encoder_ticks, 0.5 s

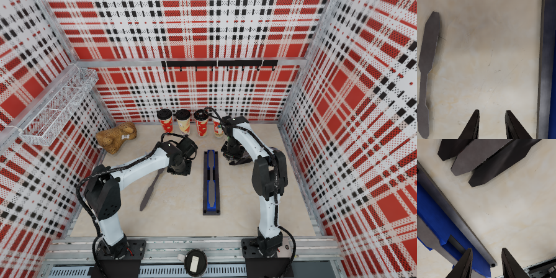R joints 19 116 107 -83 3 47, 361 -187 137, -2 -5 -100, -47 -88 6, 34. L joints -42 106 87 -59 -12 -35, 313 63 116, 28 1 -96, -10 -99 -4, 29. Camera -131 -67 883, 64 0 -76, -1 -100 -1
2263,3369,3263,1108,2078,2583,34,1565,3258,3036,1378,1913,1646,29

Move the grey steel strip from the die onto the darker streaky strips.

2396,3347,3239,1123,2053,2486,35,1703,3107,2837,1480,1986,1866,28
